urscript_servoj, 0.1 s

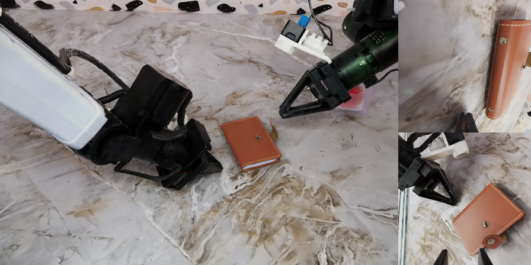R joints 7 118 82 -68 -52 -61, 318 -134 95, -22 77 -60, 80 -21 -56, 28. L joints -44 106 41 17 17 -74, 256 -17 11, 26 -66 -70, 28 -64 71, 0. Camera -120 -14 517, 67 4 -74, 5 -100 -1
servoj([0.1295, 2.0543, 1.4328, -1.1822, -0.9139, -1.0601]) # right
rq_move(176) # right
servoj([-0.7603, 1.8417, 0.7183, 0.2909, 0.3025, -1.2942]) # left
rq_move(255) # left

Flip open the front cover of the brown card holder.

servoj([0.0994, 2.0497, 1.3537, -1.1204, -0.8261, -0.6764]) # right
rq_move(190) # right
servoj([-0.7722, 1.8186, 0.7166, 0.3376, 0.3105, -1.3069]) # left
